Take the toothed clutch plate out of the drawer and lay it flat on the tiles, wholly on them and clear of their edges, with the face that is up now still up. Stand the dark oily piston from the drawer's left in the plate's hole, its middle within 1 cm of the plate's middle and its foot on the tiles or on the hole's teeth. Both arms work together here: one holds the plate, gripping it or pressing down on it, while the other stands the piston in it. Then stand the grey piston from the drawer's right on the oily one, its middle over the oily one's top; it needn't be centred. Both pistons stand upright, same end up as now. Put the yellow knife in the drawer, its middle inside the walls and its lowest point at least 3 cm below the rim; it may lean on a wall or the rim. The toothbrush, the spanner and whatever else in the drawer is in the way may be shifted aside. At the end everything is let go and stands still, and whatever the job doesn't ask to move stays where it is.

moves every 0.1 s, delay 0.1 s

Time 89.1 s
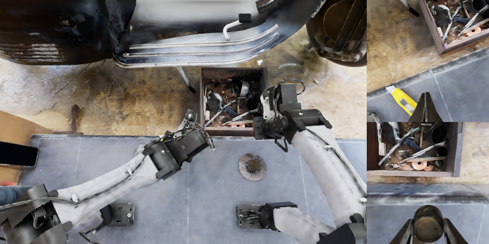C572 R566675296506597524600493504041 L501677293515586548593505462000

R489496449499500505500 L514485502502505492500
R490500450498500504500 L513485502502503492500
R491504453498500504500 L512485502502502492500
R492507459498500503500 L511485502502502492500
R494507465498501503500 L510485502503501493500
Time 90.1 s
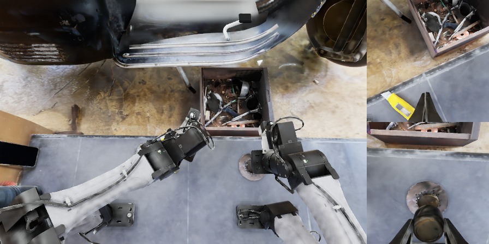C572 R562677272501598518600498505041 L503674293522585549591500459000

R498509496504500501500 L502498501
R498509497504500501500 L502498501
R497509499505500501500 L501498501
R497507502506500501500 L501498501
R497504504506500501500 L501498501
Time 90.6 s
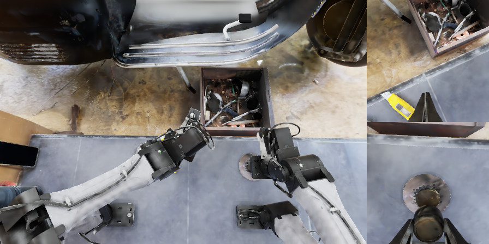C572 R563681269501599516600498505041 L504674293522585549591500459000

R498501505506500501500 L501498501
R498501505506500502500 L501498501
R498501505506500501500 L501498501
R498501504506500501500
R499500504504500501500
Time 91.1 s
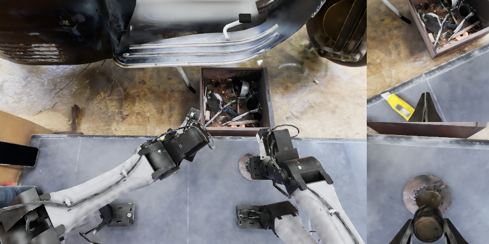C572 R562681269500598519600499505041 L504673293522584549591500459000

R499500503
R499500502
hold
hold
hold
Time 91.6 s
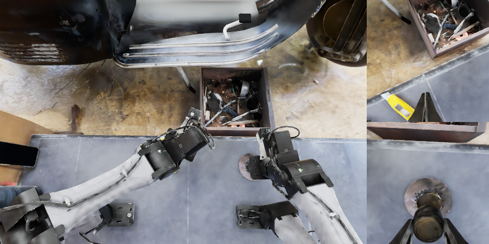C572 R562681270500598521600499505041 L504673293522584549591500459000

L497502495500495500508
L493504491500490500508
L488506487500483501512
L482508483501478502508
L475512481500474504512
L469514480500472505508
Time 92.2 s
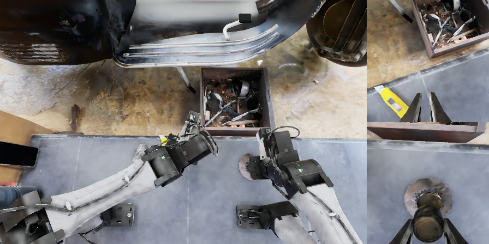C572 R562681270500598521600499505041 L505673289519583552596495473017

L465516481499471506511
L463517480499471507508
L462518480499470508512
L463518481500472509508
L467517486500478510500
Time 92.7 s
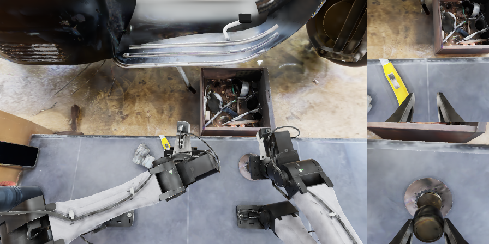C572 R562681270500598521600499505041 L501675281506584554600491503036

L469516489500480510508
L472513491501482510508
L474512491501484510500
L475511491501486511500
L476509494501490511500
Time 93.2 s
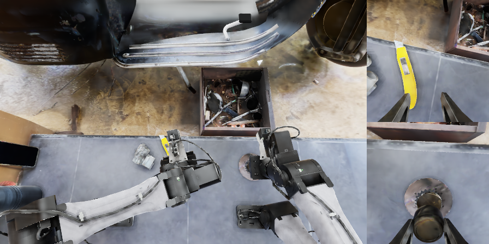C572 R562681270500598521600499505041 L497677278496585552597490523043

L476509494501490511505
L476509493501490511505
L476509492501490512500
L477509494501493512500
L477507497502495512500
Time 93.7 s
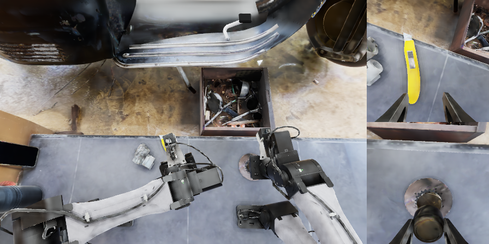C572 R562681270500598521600499505041 L496678275492586550594490533048

L478506499502497512500
L479506499502498513500
L479506499502499513500
L480506499501499513500
L482505499501500511500
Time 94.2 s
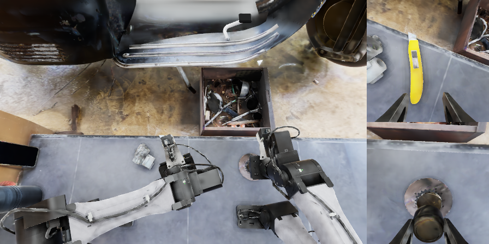C572 R562681270500598521600499505041 L494679275487585551594493535048

L486503499501500508500
L491502499500500505500
L494502499500500503500
L496503499
L497502499
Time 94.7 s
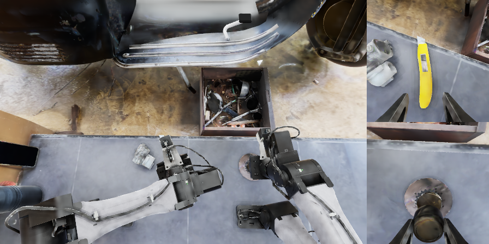C572 R562681270500598521600499505041 L491679275482583552594499535048

L498502499
L498502499
L498502499
L498502499
L499502499
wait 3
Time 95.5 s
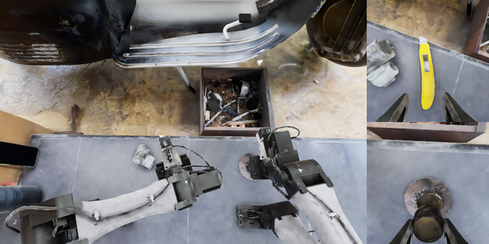C572 R562681270500598521600499505041 L490680275481583552594500535048

R500500500500500500490 L501508503500499500500
L500516507500498500500
L501523510500497499500
L503524513500496498500
L506517512501497496500
R500505502 L507514511501498495500
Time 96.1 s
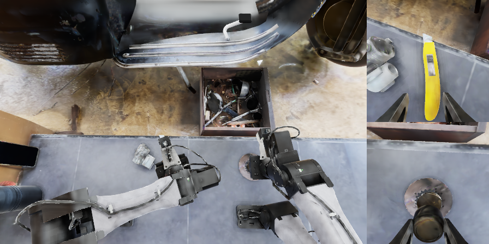C572 R562681270500598521600499505041 L489687277476583550593504538048

R500509504 L507512510501498496500
R499512505 L506512510501498497500
R499511508 L505511510500499497500
R499507509 L505508508501499497500
R499507509 L504507508501499497500
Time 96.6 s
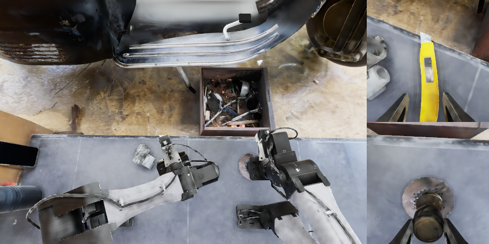C572 R562685270500598520600499505041 L489691278477583550592502540048

R499508508 L504509508
R499510507 L503510508
R499508507 L503508508
R499505507 L504505507
R499502507 L505503506
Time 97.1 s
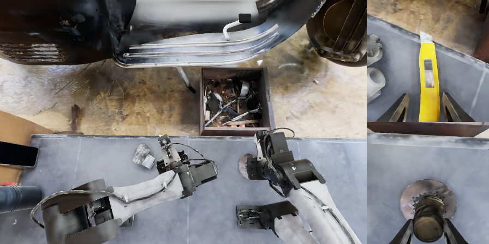C572 R562687270500598520600499505041 L489693279477583550591501541048

R499502506 L504502506
R499502505 L503502506
R500502504501500500521 L503502504500501499492
R500501503501500500521 L502501502500501499492
R500501502501500500513 L502501501500501500484
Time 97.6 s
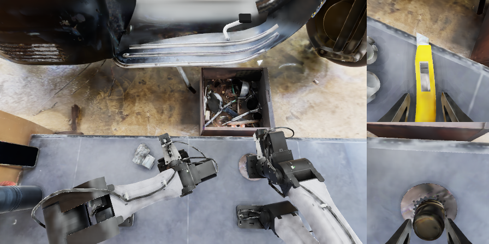C572 R562687271500598521600499505060 L489694281478583551592499540041

L501500500500500500484
L500500500499500500484
L500500500500500500484
L500500500500500500492
L501500500500500500492
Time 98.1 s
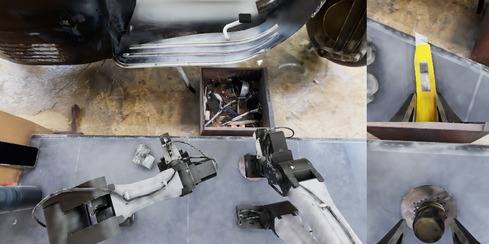C572 R561688272500598522600499505060 L489694281478583551592500540028

L501500500500500500492
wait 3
R501485499 L501484500
R502470499 L501468500
R515457497 L501451500
R529450495 L502436501500501498490
R539458487 L503441503500508499490
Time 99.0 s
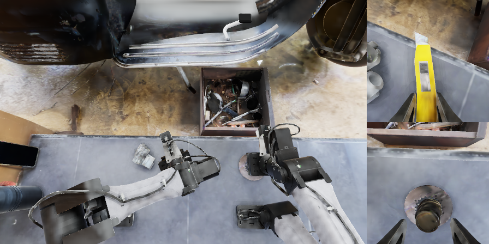C572 R565678274500597525600500501060 L491686281479583551592499540028

R538468481496495499500 L502453505499515501490
R520480482495492500500 L502472507499521503490
R505487487497490501500 L507481509499524502490
R496491492498491501500 L514485510499526500490
R496491495499494501500 L518489511499528497490
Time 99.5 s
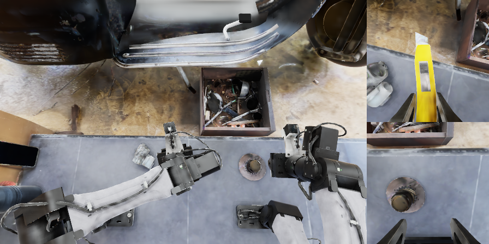C572 R576672270500598522600499501060 L493676285487583554598503519028

R497491497500496501500 L520491511499528496490
R498491498 L522490511500529495490
R498492499 L525488511501529494490
R499495499 L526487511501528493490
R500497499 L523486508501522492490
